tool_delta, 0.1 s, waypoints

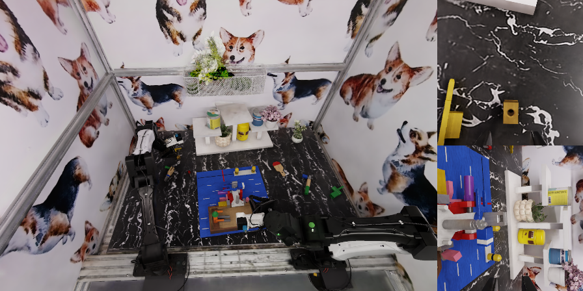R 116 661 313, -47 38 80, -1 -91 42, 18. L -263 812 665, 47 86 19, 37 1 -93, 32. Camera 863, -1 75 66, 100 2 0

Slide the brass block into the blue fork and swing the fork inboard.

R500500500500499500501 L496501523500499500499
